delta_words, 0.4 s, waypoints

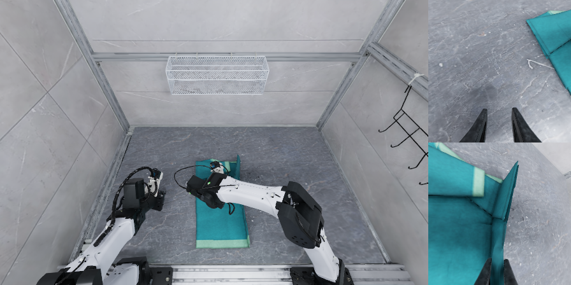R 75 704 363, 41 66 63, 82 -57 6, 12. L -221 729 339, 18 71 68, 96 0 -26, 30. Camera 799, 0 77 64, 100 0 0

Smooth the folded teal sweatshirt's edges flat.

R right 5 up 12 away 3 tipaway 3 tipright 3 close 12 L right 0 open 1
